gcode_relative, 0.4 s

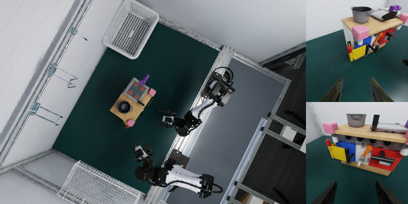R 232 58 142, 95 20 -23, 21 -98 -1, 69. L 262 257 186, 73 -54 -42, -60 -80 -2, 50. Camera 286 43 1378, 2 -4 -100, -89 -46 0

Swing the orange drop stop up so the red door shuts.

M2
